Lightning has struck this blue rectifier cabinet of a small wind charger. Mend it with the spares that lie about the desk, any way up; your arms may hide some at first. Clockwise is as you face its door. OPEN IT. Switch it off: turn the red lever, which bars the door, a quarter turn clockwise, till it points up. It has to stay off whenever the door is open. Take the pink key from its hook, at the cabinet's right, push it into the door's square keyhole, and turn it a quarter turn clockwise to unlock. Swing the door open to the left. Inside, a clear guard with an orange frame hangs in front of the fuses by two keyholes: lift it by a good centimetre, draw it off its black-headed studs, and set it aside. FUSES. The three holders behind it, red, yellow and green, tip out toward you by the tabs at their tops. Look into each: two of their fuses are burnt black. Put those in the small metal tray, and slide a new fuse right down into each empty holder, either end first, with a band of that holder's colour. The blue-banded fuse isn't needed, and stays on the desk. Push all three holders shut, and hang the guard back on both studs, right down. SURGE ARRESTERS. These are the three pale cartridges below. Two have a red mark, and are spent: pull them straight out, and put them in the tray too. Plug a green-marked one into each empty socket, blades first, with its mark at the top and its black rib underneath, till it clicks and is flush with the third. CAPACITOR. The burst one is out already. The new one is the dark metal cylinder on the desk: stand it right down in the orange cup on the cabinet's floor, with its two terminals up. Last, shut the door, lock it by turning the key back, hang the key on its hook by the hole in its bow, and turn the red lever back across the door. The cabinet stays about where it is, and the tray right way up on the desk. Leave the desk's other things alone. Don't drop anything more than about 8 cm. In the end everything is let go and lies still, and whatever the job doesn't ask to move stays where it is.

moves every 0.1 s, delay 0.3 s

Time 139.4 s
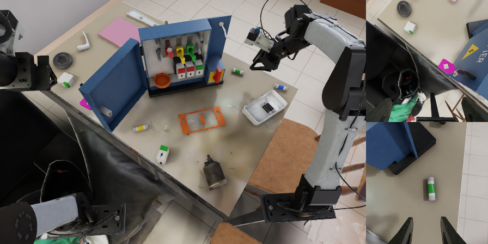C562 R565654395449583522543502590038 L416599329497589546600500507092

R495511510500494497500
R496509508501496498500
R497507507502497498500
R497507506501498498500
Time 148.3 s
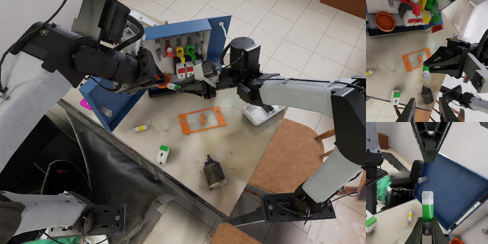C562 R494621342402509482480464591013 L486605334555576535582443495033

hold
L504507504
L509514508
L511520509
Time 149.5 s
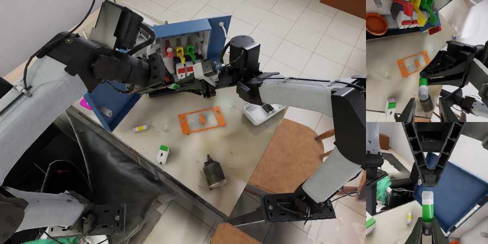C562 R493620342402509481479464591013 L491611338557574535581441492033

L505516505497498503500
L504514504497498503500
L502512504498498503500
L501510503498498502500
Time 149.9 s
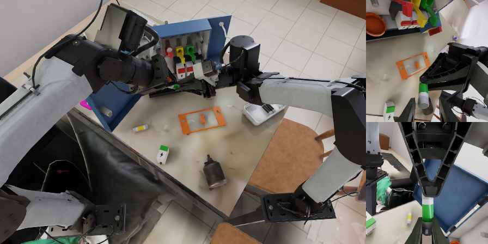C562 R493620342402509481479464591013 L493613339557574535581441492033

L500510503498499502500
L500509503498499502500
L501509503498499502500
L501507502
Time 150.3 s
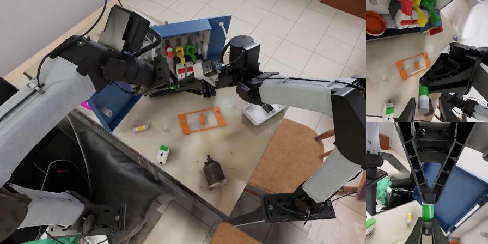C562 R493620342402509481479464591013 L493614339557574535581441493033

L500505502
L500502501
hold
hold
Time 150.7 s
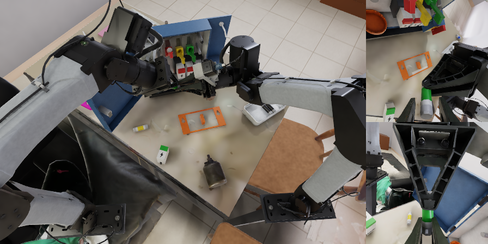C562 R493620342402509481479464591013 L494616340556576534582442494033

hold
hold
L500500500500500500468
L500500500500500500468
L500499500500500500487
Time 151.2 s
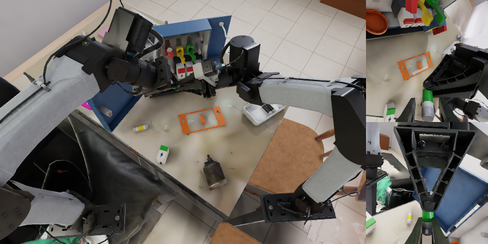C562 R493620342402509481479464591013 L493616340555576534582443495033

L500499500500500500487
L501499500500500500488
L501499500
L500499500
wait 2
R500500500500500500518
R500500500500500500518
R500500500500500500513
hold
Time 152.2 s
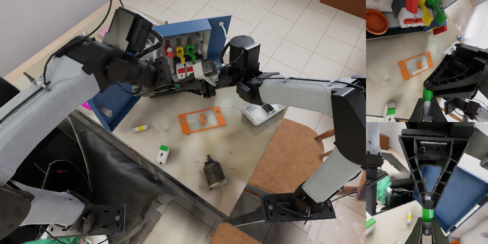C562 R493620342402509481479464591015 L493617340555576534582443495013

L500498500
L500498500
R513499504 L500498500
R526498508500501500500 L500498500
R536495509 L494490497
R541490507503501502500 L488483494
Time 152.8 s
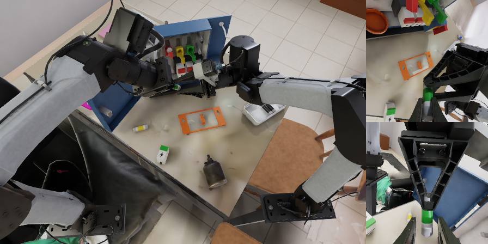C562 R493620342402509481479464591030 L494617340555576534582443495013

R542486499502506501500 L496479501507496504490
R542486494500512499500 L506475509513493508490
R541490492496517497500 L511478515517489512490
R539494496493520496500 L513484520517486515490
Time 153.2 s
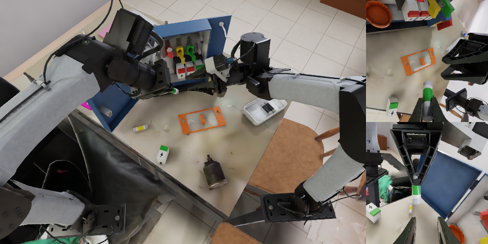C562 R503621347402510485482469593030 L492617338553579531584445497013

R538499500491522495500 L512494525516483517490
R538501502490524494500 L511497528516482518490
R538502503490524494500 L509494528517482517490
R538501503490524494500 L508490528518481517490
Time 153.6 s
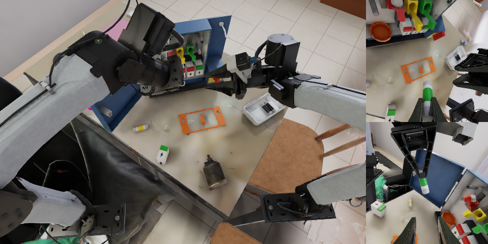C562 R515616345401512499496472596030 L498612340542579546590456494013

R538502503490525494500 L507490527518481517490
R538503503491525494500 L508490526518482517490
R539503503491525494500 L508490526518482517490
R540504504491525494500 L508489525518482517490
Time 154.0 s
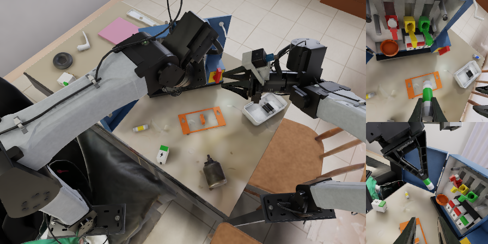C562 R526614345404520520517483597030 L505613346521577561596473501013

R540504503491525494500 L507491527518483516490
R539503503492524495500 L505493529518484514490
R540500504492524495500 L495500532514488510490
R540498505493525494500 L487505534510491506490
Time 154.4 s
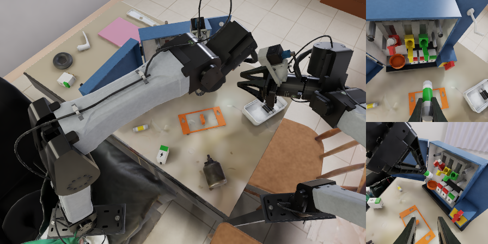C562 R538613344413529540539491592030 L511613353498569573599491511013

R540494506494525494500 L487502524506495504490
R540489506496525494500 L485503515502496505490
R539489506496523494500 L489506508501498506490
R535490505497521495500 L493506506500498505490
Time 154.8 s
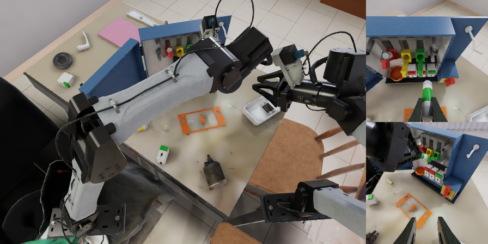C562 R548615343424539552557499582030 L514614360487559580598496519013

R530491505498518496500 L492507506500498505490
R521493503500513497500 L492507505500498505490
R518493503500511497500 L493505505500499504490
R517494501500510498500 L495504503
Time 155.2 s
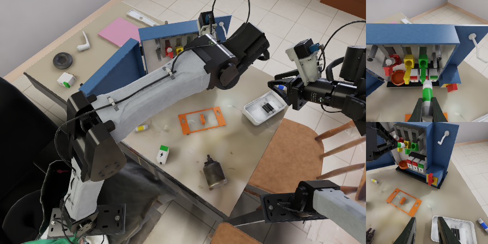C562 R559613344442549565575502566030 L512613363485557581598496521013

R517493501500509498500 L497504502
R516494501500509498500 L499502501
R514493501501507498500
R514494501501507498500
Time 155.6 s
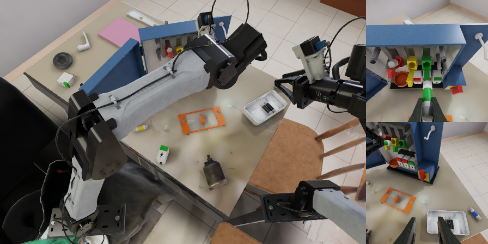C562 R564613344449553568581502559030 L511614364482556581598499522013

R514494501500508498500
R512494501501507498500
R510494501501505499500
R508496500502504499500
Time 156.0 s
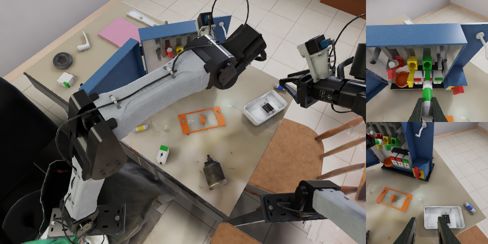C562 R567612344454555570584502554030 L510614364482556581598500522014

R506495500502503499500
R505496500
R505495500
R504495500
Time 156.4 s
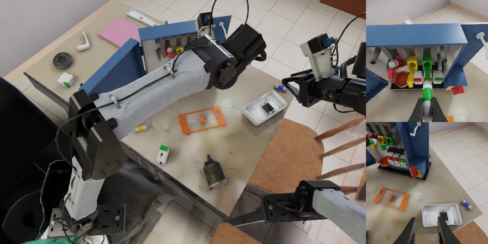C562 R568612344457556571586501551030 L510614364482556581598500522014

R504496500
R502496500
R502498500
hold
hold
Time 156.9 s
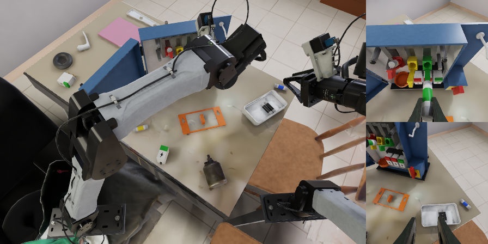C562 R569611344458556572587500550030 L510614364482556581598500522014

hold
hold
L499503505
L498505510
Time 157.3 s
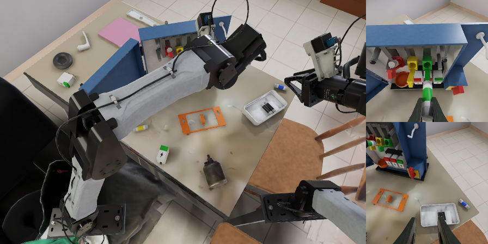C562 R570611344459555572587500550030 L510614364482556581598500522014

L496508513499500500490
L496509513
L497509512498501500490
L499508510
L500507507
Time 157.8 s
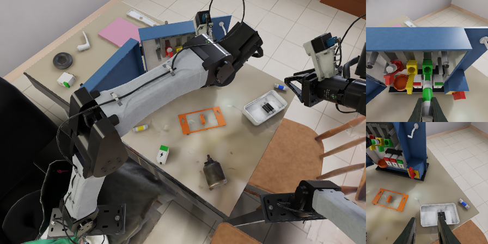C562 R570611344459555572587500549030 L509615368481556581597499523014

L501506505
L501506505
L501505504
L500506505
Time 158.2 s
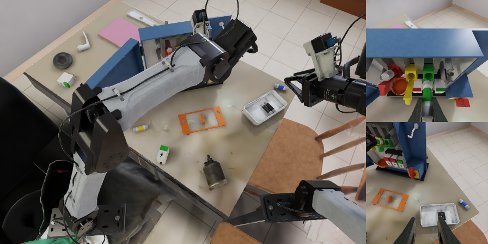C562 R570611344459555572587500549030 L508618371481556581597499524014

L500507505
L500506505
L501505502
L502503500
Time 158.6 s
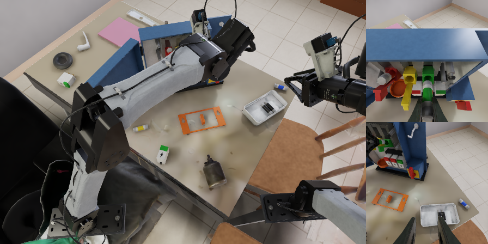C562 R570611344459555572587500549030 L508619373481556581597499524014

L503501499
L503501499
L503501499
L502501499
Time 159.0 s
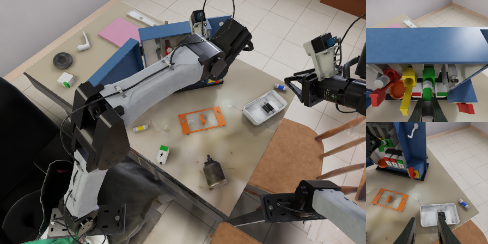C562 R570611344459555572587500549030 L507620374481556580597499523014

hold
hold
L500501502
L500501504
L498503506
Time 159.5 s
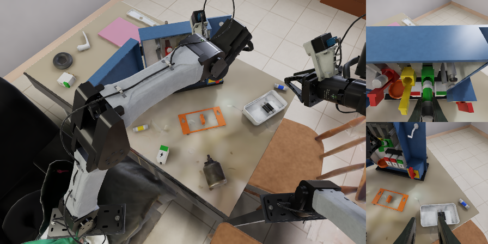C562 R570611344459555572587500549030 L508620374482557580597499523014

L497504507
L497502505
L498502503
L498502502
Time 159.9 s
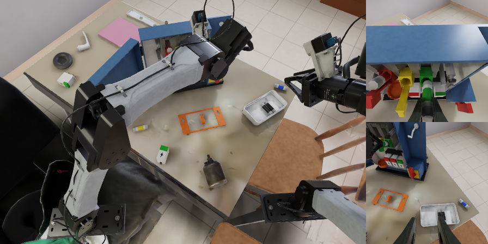C562 R570611344459555572587500549030 L508621375483557580598499522014

L499502502
L499501501
hold
hold
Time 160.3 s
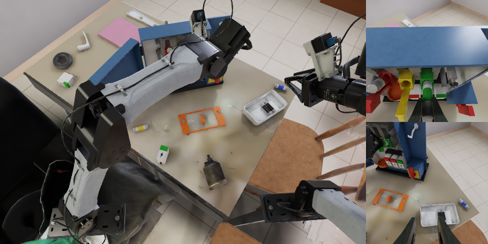C562 R570611344459555572587500549030 L508621376482557580598499522014

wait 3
L499503504
L498505508
L497507511
L497507512
L498504507
L500502503
L500501502499500500519
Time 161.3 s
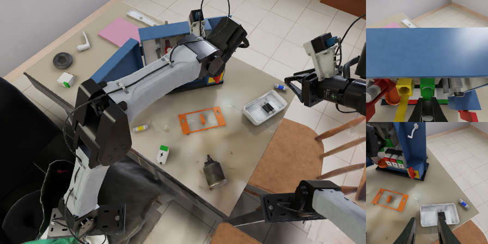C562 R570611344459555572587500549030 L507623379482557580597499523014

L500501502499500500519
L500500502499500499515
L501495501
L500491501
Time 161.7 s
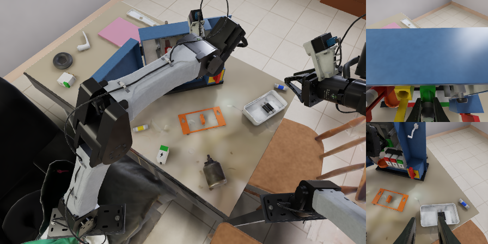C562 R570611344459555572587500549030 L507624380482557580597500523024

L500491501
L504489494
L507487486501501499500
L509483480
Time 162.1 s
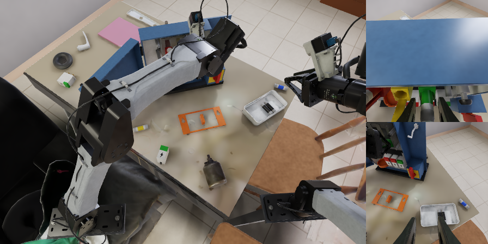C562 R570611344459555572587500549030 L507626380482558579598500522032

L509478475
L510469472504499497500
L510461471506499496500
L507459477507498494500
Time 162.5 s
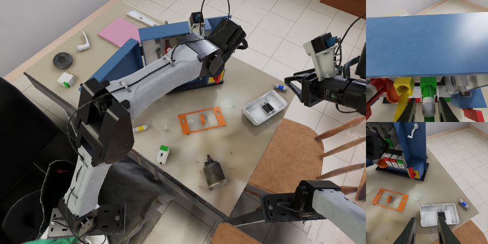C562 R570611344459555572587500549030 L507626377481561577598503522032

L504460481508498494500
L501466488507498494500
L499471491506498495500
L500474493506499496500
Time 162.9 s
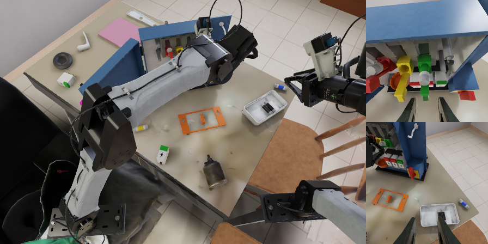C562 R570611344459555572587500549030 L510623370481562576598505521032

L500475494506499496500
L500476494506500496500
L500476493506500496500
L500480494505500497500
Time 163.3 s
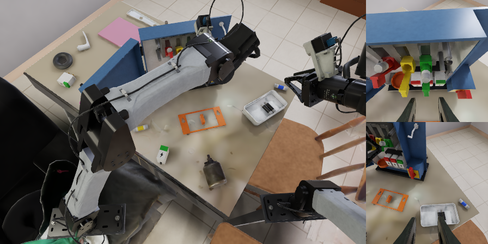C562 R570611344459555572587500549030 L510621369480561577597503522032

L499491495
L499503499
L500509500
L500509500
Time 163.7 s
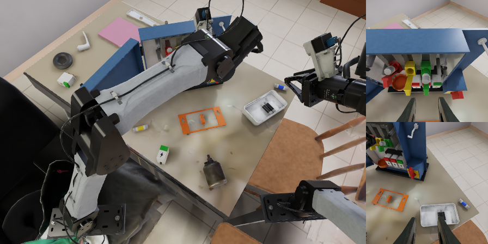C562 R570611344459555572587500549030 L510614368483557580598498522032

L500507500
L500506500
L501504500
L501503501
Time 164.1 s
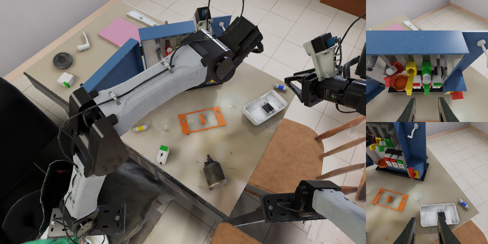C562 R570611344459555572587500549030 L510614368483557580597498522032

L501503501
L501503501
L501503500
L501503500
L501503501
L501502501
L501502500
L501502500
L501502501
L501502500
R486506499499495499500 L492499489499502501500
R473512498499489497500 L483497477499504501500
R464518496498486496500 L476490466499506501500
R463524496496485495500 L473473462502507497500
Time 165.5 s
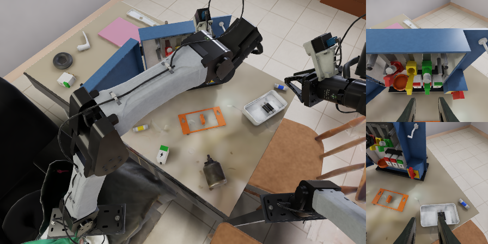C562 R569611344459555573587500550030 L510615367482557580597499522032

R464526496495486494500 L473466461503507496500
R465527497495486494500 L473472462502507497500
R466527496496486493508 L474480463501508498500
R466525496496486493508 L474484463500508499500
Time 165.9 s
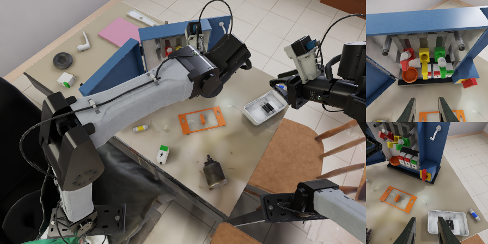C562 R558613344450556566578497562030 L502616358484558580598502518032

R465525495497486494500 L474484463500508499500
R465524496497486494500 L474483462500508499500
R465524495497486494500 L473485462500508499500
R465525495496486493500 L473486462500508499500
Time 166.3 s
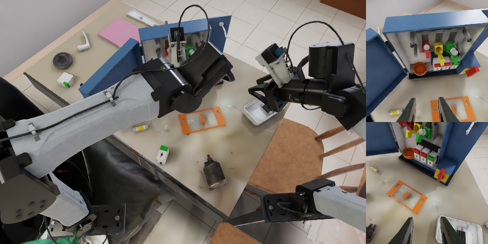C562 R546620343443561555567495574038 L494611347490558581599501512032

R464521495497485494500 L473487462500507499500
R463517496499485495500 L474488462500507499500
R461510498501485496500 L474489464500507499500
R460509499501484496500 L473490464500507499500
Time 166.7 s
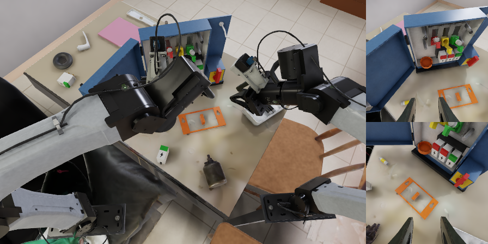C562 R535628342440567543554494584038 L485607335496558582600500505032

R460510499500484496500 L473490464500506499500
R461511498500484496500 L473490464500506498500
R458511497500483496500 L475490468500505498500
R455511496499482497500 L476490472501503497500
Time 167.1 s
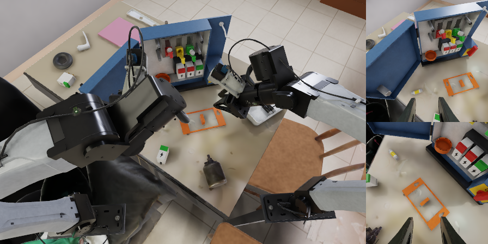C562 R523635341438572532540493592038 L476604323502558581600501497032

R458511496499483497500 L479492477502502497500
R459513493498483497500 L483492483502501497500
R458514492498482497500 L485493487502500497500
R460513492498482497500 L488493490502499497500
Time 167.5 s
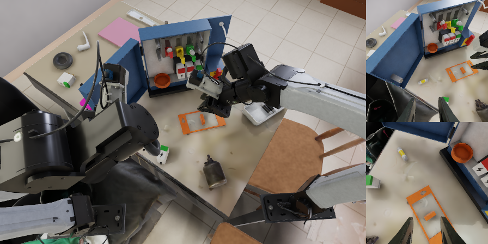C562 R511640342438576522524492597038 L469601312508560580599502488032

R459514491497482497500 L491493495502499496500
R457514491497481497500 L493492498502498496500
R459513491498482497500 L494493500502498496500
R459515490498482497500 L495493500502498497500
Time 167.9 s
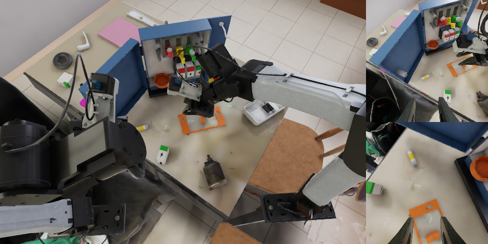C562 R500645341440579510508493599038 L466601307510560580599503486032

R459515491497482497500 L495493500502499497500
R461514491497483498500 L495493500502499497500
R472511491498487500500 L496494500
R476509491498489500500 L497495500
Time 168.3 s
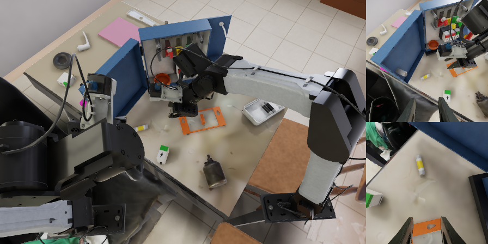C562 R488650340444583499492496600038 L465601307510559580599501487032

R477507491497490499500 L499497500
R477508491497490499500 L500498500
R480510490497491499500 L500498500
R483508491497492500500
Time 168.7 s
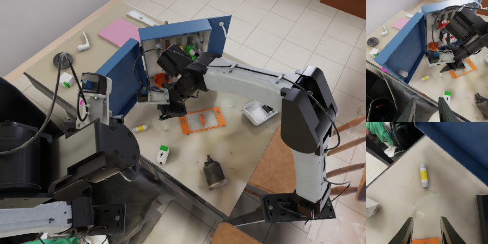C562 R480654340447584492480497598038 L464600307510558581599500488032

R484507491497493500500
R485507491497493500500
R485508490497493500500
R485508490496493500500
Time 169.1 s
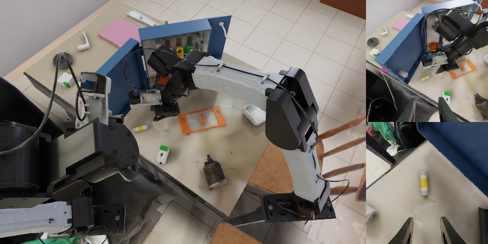C562 R475656340449585488474498596038 L464599307510558581599499488032

R488507490496494500500
R490506490497496500500
R493505490497497500500
R493504490497497500500
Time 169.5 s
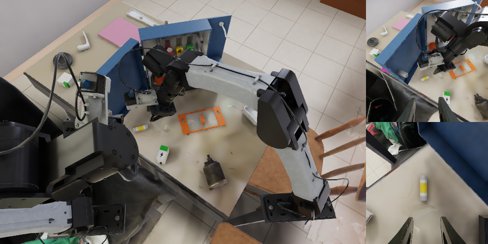C562 R473656340451586486470498595038 L464599307511558581599499488032

R494504492497497500500
R494505492497497500500
R495505492497498500500
R497504494
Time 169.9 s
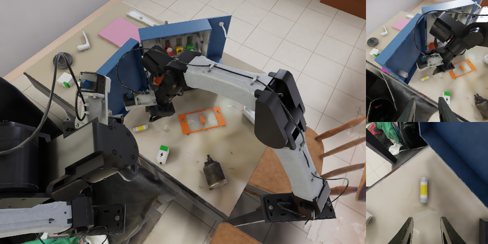C562 R472657340451586485469498595038 L464599307511558581599499488032

R498500497
hold
hold
hold
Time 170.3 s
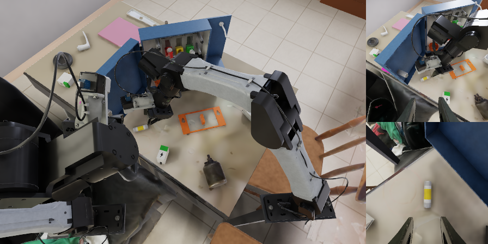C562 R470658338451586482466501594038 L464599307511558581599499488032

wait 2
R498509500
R496517499500502500500
R494523498
R497527495498503498500
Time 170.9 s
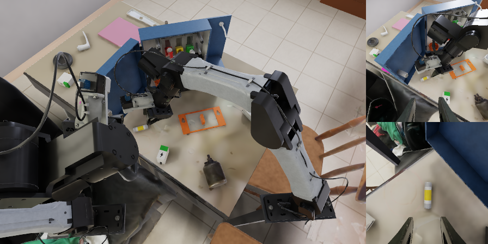C562 R470658337451585482466501594038 L464599307511558581599499488032

R501527494497504496500
R503525495497504496500
R503521496498503497500
R503519497499503497500
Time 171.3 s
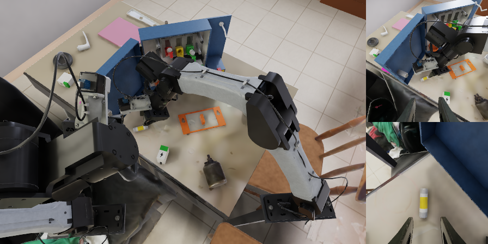C562 R466662338448584483466498594038 L464599307511558581599499488032

R504517497499502496500
R504518496499502496500
R504518497499502497500
R503517498499503497500
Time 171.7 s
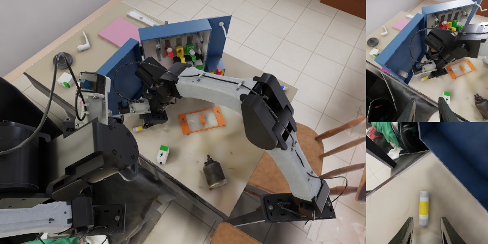C562 R465665337448584483467499595038 L464599307511558581599499488032

R505517498499503496500
R505515498499502496500
R505513498499502497500
R505510499500502497500
